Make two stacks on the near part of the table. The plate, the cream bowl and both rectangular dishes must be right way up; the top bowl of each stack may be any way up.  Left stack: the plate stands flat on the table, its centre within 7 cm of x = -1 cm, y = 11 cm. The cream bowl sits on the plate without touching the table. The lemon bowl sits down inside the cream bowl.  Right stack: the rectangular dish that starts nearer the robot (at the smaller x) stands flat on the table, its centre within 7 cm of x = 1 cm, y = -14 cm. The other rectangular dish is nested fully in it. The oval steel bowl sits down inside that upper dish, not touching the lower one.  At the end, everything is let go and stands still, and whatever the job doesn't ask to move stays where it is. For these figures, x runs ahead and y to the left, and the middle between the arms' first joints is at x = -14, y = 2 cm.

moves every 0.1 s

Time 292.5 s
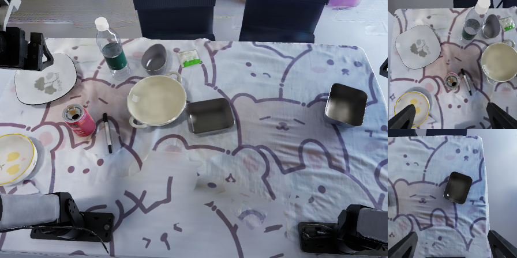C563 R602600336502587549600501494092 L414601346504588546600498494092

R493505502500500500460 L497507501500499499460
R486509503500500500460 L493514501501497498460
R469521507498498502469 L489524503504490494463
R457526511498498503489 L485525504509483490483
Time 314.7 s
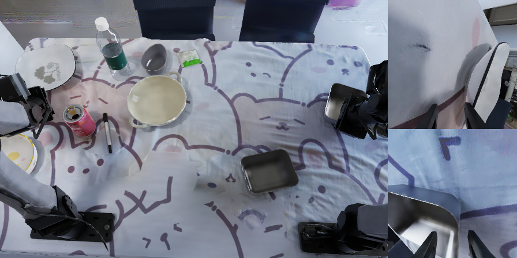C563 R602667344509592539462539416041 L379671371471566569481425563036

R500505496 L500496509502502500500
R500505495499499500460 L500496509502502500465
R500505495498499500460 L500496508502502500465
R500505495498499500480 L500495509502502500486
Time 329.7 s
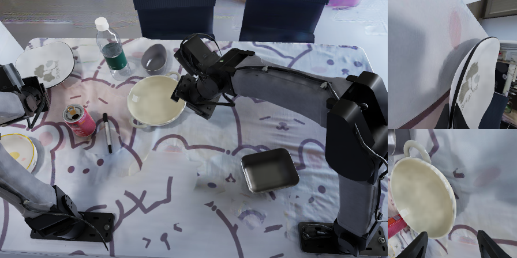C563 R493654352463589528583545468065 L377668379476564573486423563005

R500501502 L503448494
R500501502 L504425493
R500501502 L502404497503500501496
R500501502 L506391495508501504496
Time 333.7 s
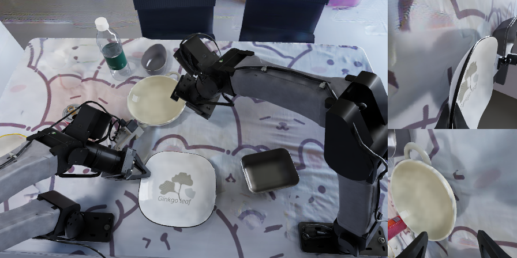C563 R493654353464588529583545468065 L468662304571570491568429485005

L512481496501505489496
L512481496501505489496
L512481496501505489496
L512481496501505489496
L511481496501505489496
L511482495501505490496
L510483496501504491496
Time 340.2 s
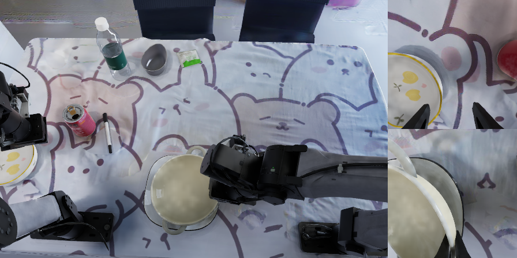C563 R512659294468593517593534489005 L392657326484598515596512526056

R485480502503500512495 L492508479489499504500
R485480501503500512495 L492508479489499504500
R485480501503500512495 L492507480490499504500
R485480502503500512495 L492507480490499504500
R485480502503500512495 L492508479489499504500
R485480502503500512495 L492507480489499504500
R485480501503500512495 L492507480490499504500
R485480502503500512495 L492507480490499504500
R486481501503500512495 L492507480490499505500
R487482501503500511495 L492507480490499505500
R488483501502500510495 L492507480490499505500
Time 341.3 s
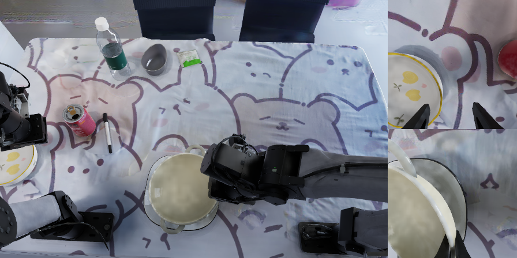C563 R511658294465592517592537490005 L392657326484598515596512526056

R489484501502500510495 L492507480490499504500
R489484501502500510495 L492507480490499504500
R489484501502500510495 L493506481490499504500
R489484501502500510495 L494506482491499503500
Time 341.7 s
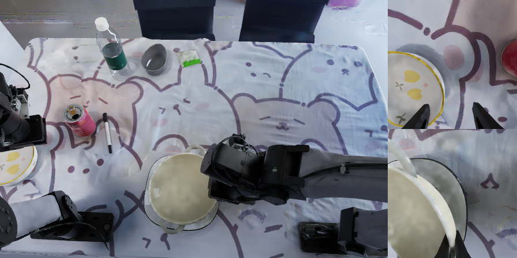C563 R511657294465592518592537490005 L391658326483598514596513526056

R489484501502500510495 L495506482491499503500
R489486501502500509495 L495506483491499503500
R491491500501500506495 L495506483491499503500
R494497499500500503495 L495506483491499503500
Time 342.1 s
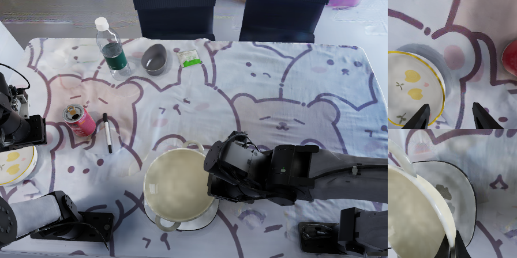C563 R509654295459589520589544490005 L391658325483597514596513526056

R497500498 L496506483491499503500
R498500498 L496506483491499503500
R498500498 L497505484492500502500
R498500498 L498504486493500501500
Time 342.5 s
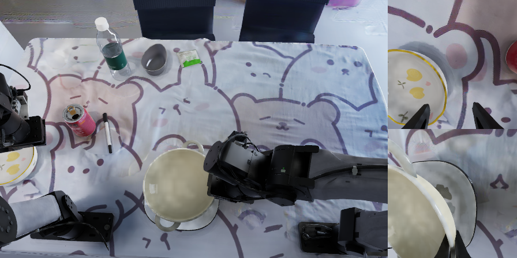C563 R509654295458589520589544490005 L390658325481597512595515526056

R498500498 L498504486493500501500
R498500498 L498504486493500501500
R498500499 L498504486493499501500
L498504486493499501500
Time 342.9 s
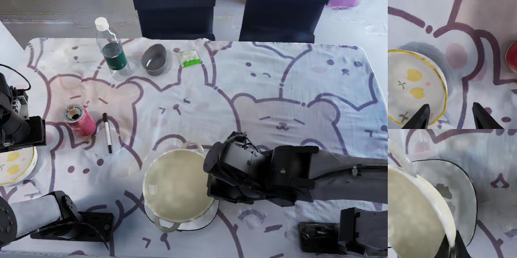C563 R509654295458589520589544490005 L390658325481597512595515526056

L498504486493499501500
L498504486493499501500
R498506501 L495509487493499501500
R497511502499500501495 L493513488493499501500
R498518502 L490519494495500502500
R498523502 L487521502499500503500
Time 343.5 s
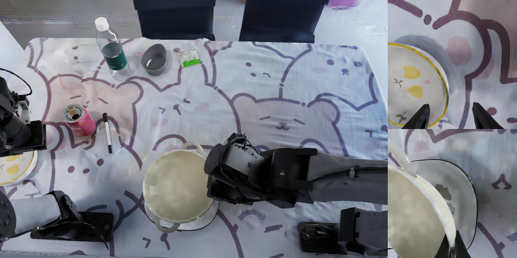C563 R509656295457588520589545490005 L389662322482598507595516526056

R497523502 L485519508502500504500
R496522502 L484516512504500505500
R496518503 L487512511504501505500
R496515503 L489509508503501504500
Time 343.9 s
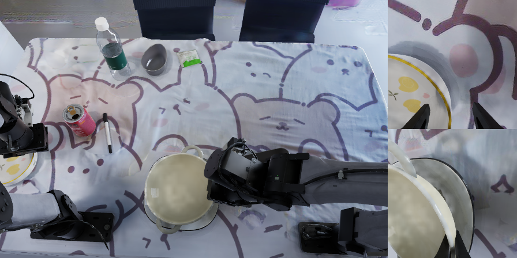C563 R508661295457588520589545490005 L387668325480598509595517526056

R497512502 L492505504502500503500
R498510502 L493503502501500503500
R499508501499499500519 L495501501500500502460
R500508501499499499519 L496501500500500502460
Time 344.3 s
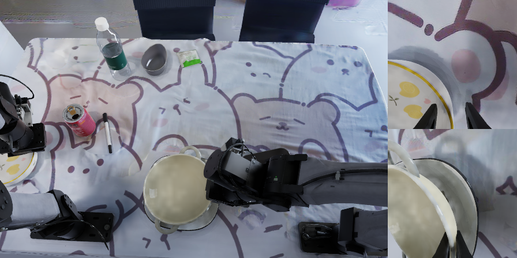C563 R507661295455587521587547490008 L386668326479597511595517526038

R502509500499499498515 L496501499499500502463
R507512499498499495500 L496501499499500502483
R507512499498499495500 L497501499499500501493
R507512499498499495500 L499501499499500500494
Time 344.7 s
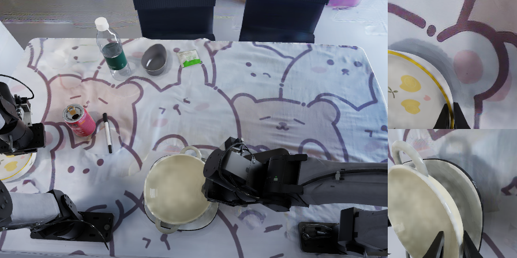C563 R506661295453586521586549491023 L385668326478597511595518526007

R507512499498499495500 L499501499499500500494
R507512499497499495500 L499501499499500500494
R510505497498499495500 L501495495498500499494
R514497496498499495500 L504488491496500498494
R522486495498499495500 L505468490495500498494
R529475494498500495500 L505449489495500498494
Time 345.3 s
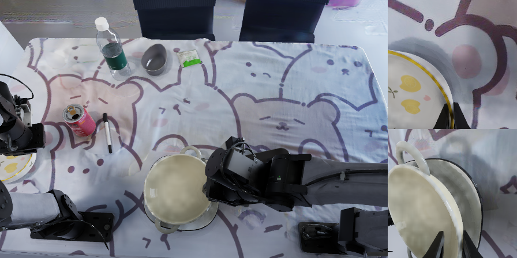C563 R507658295452585521586551491023 L386666324481598507595517526007

R546473505498503494500 L506427492
R559477515498506493500 L508414494
R572486523497515490500 L529423488500503501494
R580495521494520487500 L551439478497505500494
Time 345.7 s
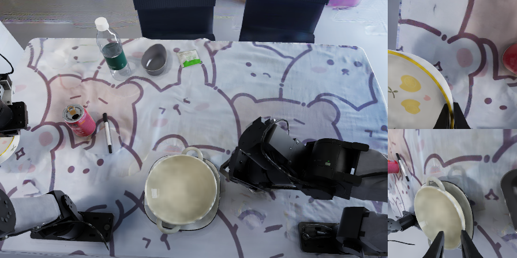C563 R519644304448580530579558482023 L389644327480597511596517523007

R582502516492525485500 L570465470495511499494
R582505514490529485500 L572480466495514500494
R580504512489531486500 L566487467497517502494
R579501514489534487500 L561492469498518504494
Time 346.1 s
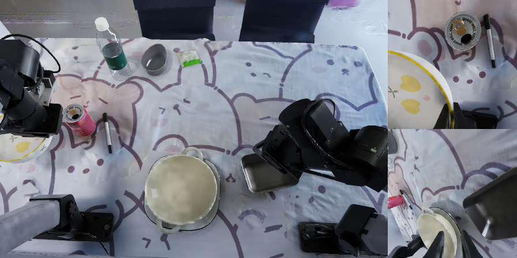C563 R538641313460582542571556457023 L416637322487598514599514497007

R578496515490535489500 L556496468498519505494
R576493515490535490500 L552497470499519505494
R575493513490535491500 L549496470500518505494
R573493511489535492500 L547495471501518505494
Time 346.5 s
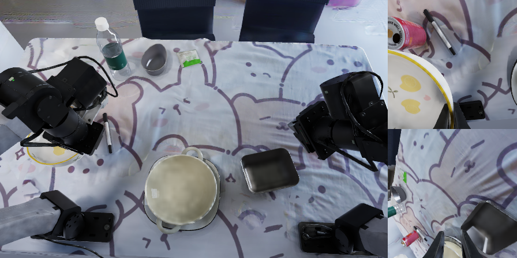C563 R559634324478582553549556433023 L439638313492598516593513465007

R571494509489534493500 L546495472502518505494
R569495509487534493500 L547494474503518505494
R568495509487534494500 L548490476505519504494
R567495509487533495500 L551488478506520502494
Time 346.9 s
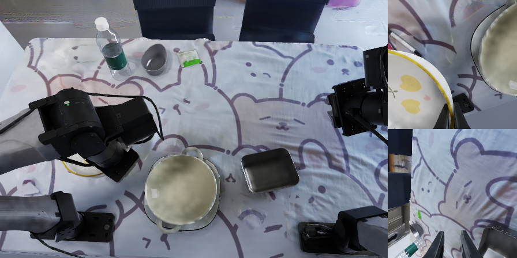C563 R579628334499583556522555420023 L457639302493599515578515439007

R565495508487528496500 L552488477506521501494
R563495507487522497500 L554489477506522499494
R549499501487514498500 L558490475506523498494
R534503494487506498500 L561489474506523497494
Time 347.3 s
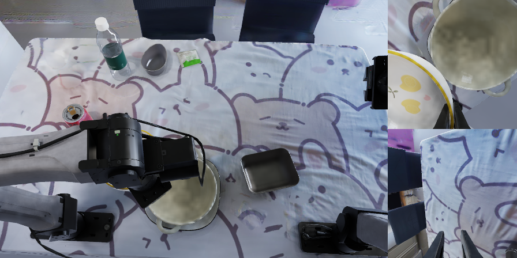C563 R598622342514582555500555417023 L475639291496599516558516420007

R514509487487500499500 L562495474506519497494
R504512483487497500500 L562501474506515497494
R500514481487497501500 L547516482506509497494
R499514481487498501500 L534528489505504497494
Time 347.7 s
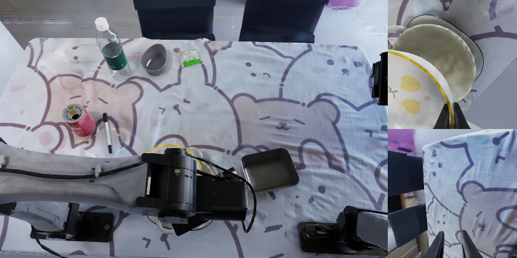C563 R600622343515582555501555417023 L491643282499599517544516412007

R499514481487498501500 L517526499505500497494
R499514481487498501500 L507524503505498498494
R499514481487498501500 L503513504505498498494
R500513481487499501500 L503504504505499498494
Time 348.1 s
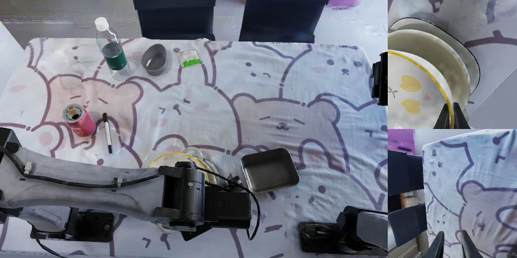C563 R600622343515582555501555417023 L495652281500599517544515412007

R500513481487499500500 L503498504505499498494
R500513482487499500500 L501498504506500499494
R500513482487499500500 L499498504506500500494
R500513482487499500500 L498498505506500500494
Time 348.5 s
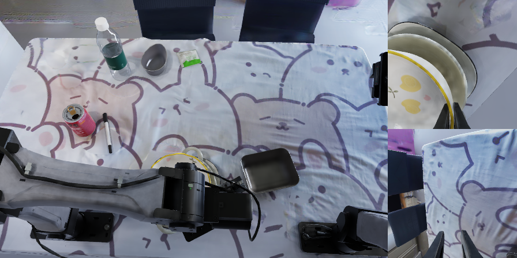C563 R600622343515583554501555416023 L496652280502599517544514412007

R500513482487499500500 L498498505505499501494
R500513482487499500500 L497497506505499501494
R500513482488499500500 L497497506506499501494
R500511483490499500500 L497497506505499501494
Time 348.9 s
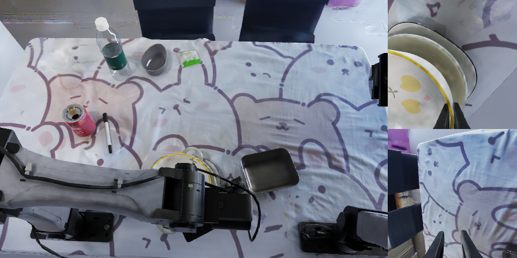C563 R600623342514585551502551414023 L496652280502599517544514412007

R500509485492500500500 L497497506505499501494
R501507487493500500500 L497497506505499501494
R501507488494501500500 L497497506505499501494
R501506488494501500500 L497497506505499501494
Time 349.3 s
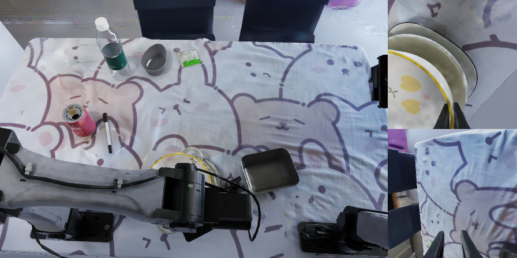C563 R600623341514586550503550413023 L496652281503598518545515412007

R501506489494501500500 L497497505505499501494
R501506489494501501500 L497498504504500501494
R501506489494501500500 L497498502503500501494
R501506489494501500500 L497498501
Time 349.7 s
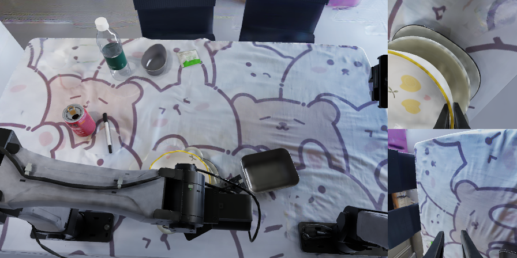C563 R600623341514586549503549413023 L496652282503598521545517413007

R501506489494501500500 L497498500
R501506489494501500500 L497499500
R501506489495501500500 L497499500
R501506489494501500500 L497499500
R501506489494501500500 L497499500
R501506489495501500500 L497499500
R501506489495501500500 L497499500
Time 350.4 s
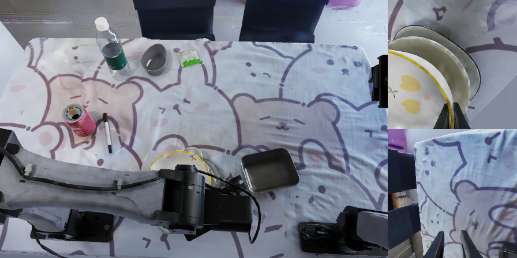C563 R600623341514586549503549413023 L496652282503598521545518413007

R501506489495501500500 L497499500
R501506489495501500500 L497499500
R501506489495501500500 L497499500
R501506490495501500500 L497499501
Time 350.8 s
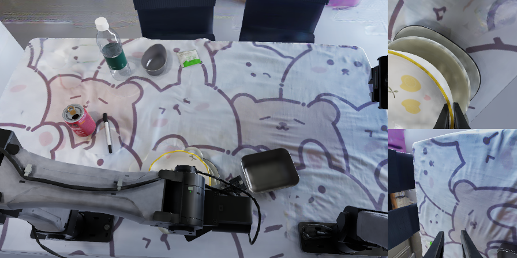C563 R600624340514587548502548412023 L496652282503598522545518413007

R501505492496501500500 L497499500
R501504495 L498499500
R501503496 L498499500
R501502497
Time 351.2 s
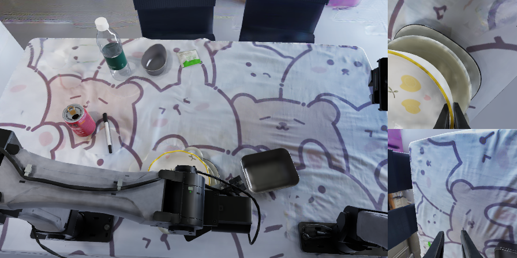C563 R600624339513588546502546411023 L496652282502598522545518413007

R501502497
R501502497 L503503499500500498494
R501502497 L507507498501500494494
R501502497 L511513497501500491494
R501502498 L517517496501500487494
R501502498 L521514497500500487494
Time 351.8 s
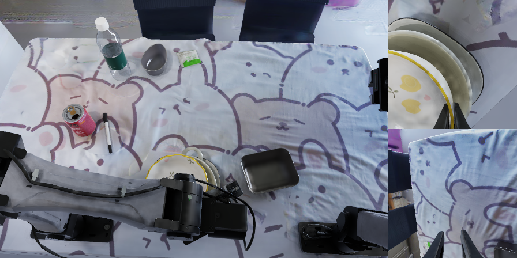C563 R600625339514588546502546411023 L495657281503597523545519413007

R501502498 L523510498500499486494
R501502498 L521506499500499488494
R501502498 L517507499500500490494
R501502498 L513504500500500492494
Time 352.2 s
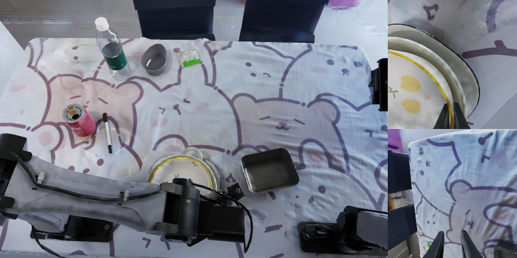C563 R600625339514588546502546411023 L497661280508597524546517413007

R500502498 L512501500500500493494
R500501499 L511499500499500494514
R500501499 L510499500499500495510
L509499500499500495508
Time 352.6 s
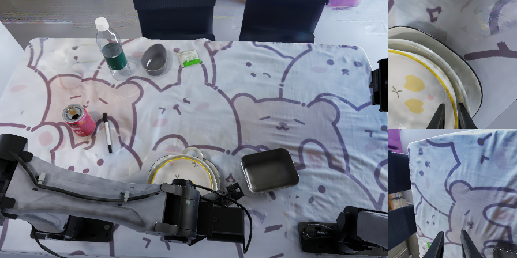C563 R600625339514588545502546411023 L497661281509596526546519413018

L510500496497500495500
L510500496497500495500
L510500496497500495500
L505494495497500497500
L500487493497500499500
L497475490
L494463488497500500500
L492456500498499499500
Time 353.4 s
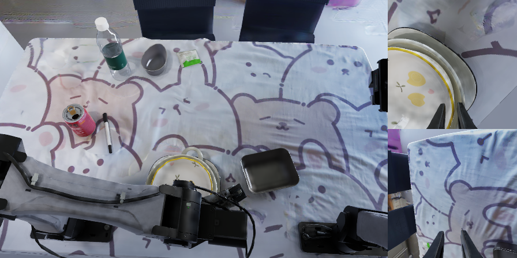C563 R600625339514588545502545411023 L498656280509596526546519413017

L488454514
L482467540500496499533
L478480561502495499533
L476491573504494498518
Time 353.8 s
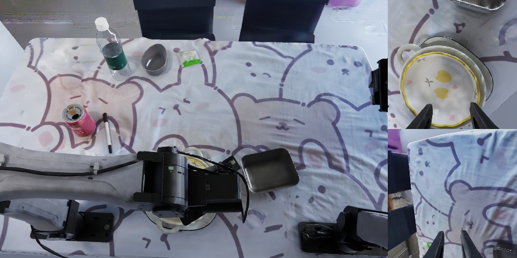C563 R600625339514588545502545411023 L495646289510596527552518416049

L475499573506496498500
L481501571507498496500
L489500573508498492500
L494498575509499490500
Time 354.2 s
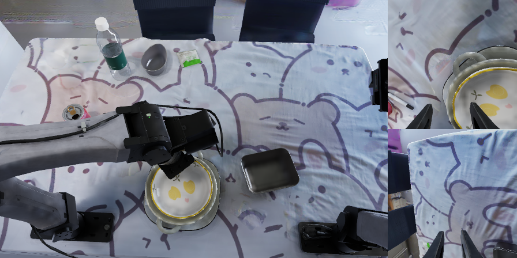C563 R600625339514588545502545411023 L483648316503594533562524425050

L495497577510499490500
L497496577511499489500
L497497578511499490500
L497501579510499491500
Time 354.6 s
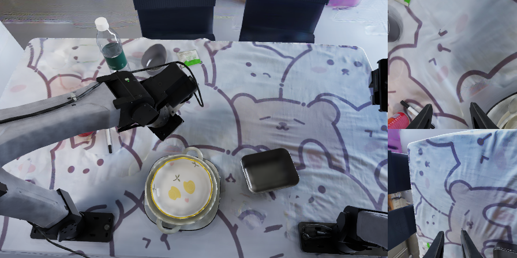C563 R600625339514588545502545411023 L477648340504591542570527434050

L498505580510499492500
L501502582510499490500
L505495585512499488500
L507491588512501487500
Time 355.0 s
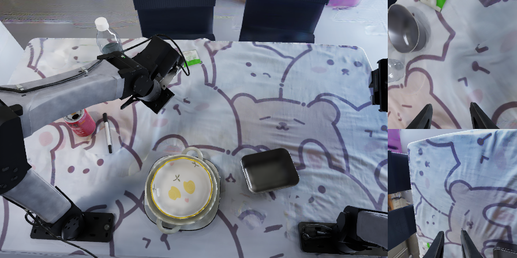C563 R600625339514588545502545411023 L470653362500588547575531442050

L507493589511502488500
L509504579509504489500
L511513569507506490500
L514517548505507492500
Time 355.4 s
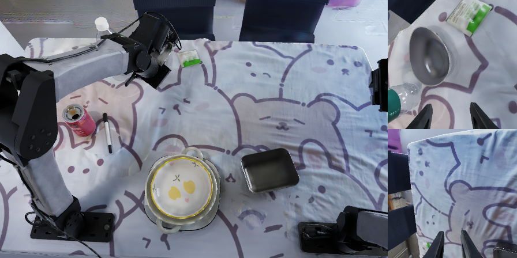C563 R600625339514588545502545411023 L467656382501586551579531446050

L517514535505507492500
L518503525506506492500
L517494521507506491500
L515491519506505491500
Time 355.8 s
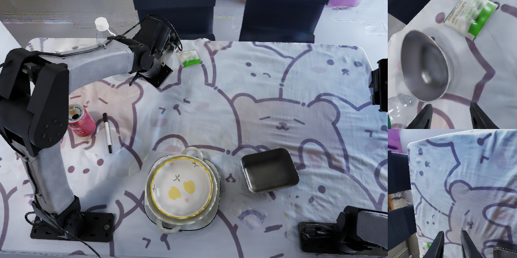C563 R600625339514588545502545411023 L468662386502586551577531445050

L514491517506505492500
L513492515505505492500
L512492515505504492500
L512493515504504493500
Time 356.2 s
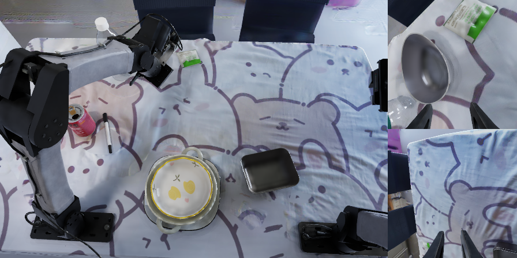C563 R600625339514588545502545411023 L468661387503586552577531445050

L512493515504504493500
L512493515504504493500
L511493514504504493500
L511494514504504493500
L511494514504504493500
L511494513504504493500
L511494513504504493500
L511494514504504493500
L511494514504504493500
L511494513504504493500
L511494513504504493500
L511494514504504493500
L511494514504504493500
L511494513504504493500
L511494513504504493500
L511494513504504493500
L511494514504504493500
L511494514504504493500
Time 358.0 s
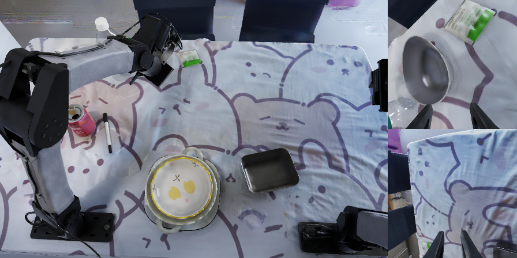C563 R600625339514588545502545411023 L469661387504585552577530444050

L510495513504504494500
L509495512503503494500
L509495511503503494500
L509496511503503495500
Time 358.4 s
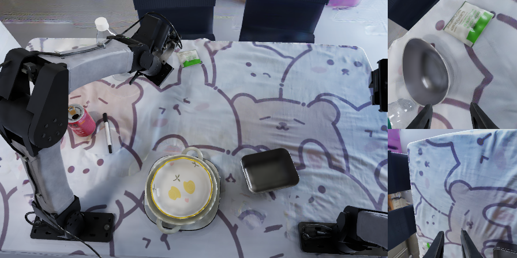C563 R600625339514588545502545411023 L469661388505585552577530444050

L509496511503503495500
L511497517504502494500
L513499523506500493500
L515504530506500492500
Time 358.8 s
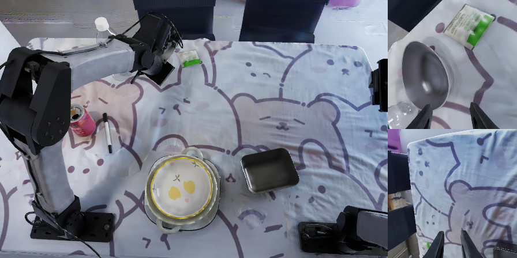C563 R600625339514588545502545411023 L470662390506585553577530444050

L515508532506499492500
L513508532506499492500
L512508529506500492500
L510504525506500492500
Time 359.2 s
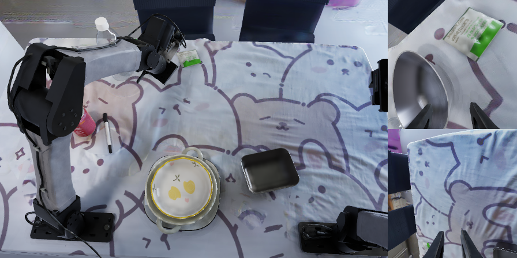C563 R600625339514588545502545411023 L472667395506584554578530445050

L510501522506500492500
L510497518505501493500
L510495516505501493500
L509494515504501493460
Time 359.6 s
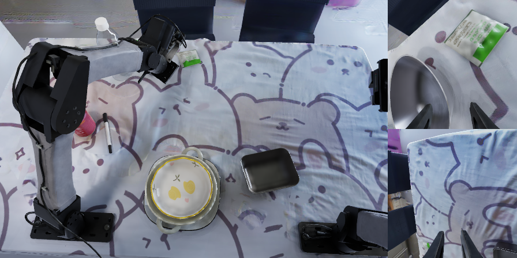C563 R600625339514588545502545411023 L472668397506583555579530446050

L508495513504501493460
L508496513503501494470
L508496511503501494491
L508497511503501494495
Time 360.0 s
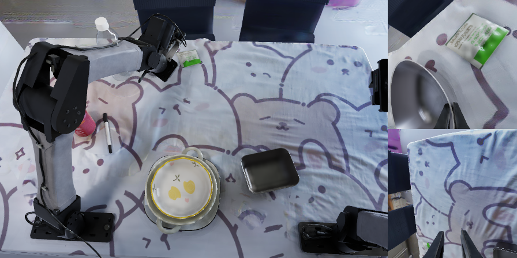C563 R600625339514588545502545411023 L472668398507583556579530446006

L507497510503501494495
L508497510503501494495
L505492507501501495495
L503487504499501497495
L506473496
L509459488499500498495
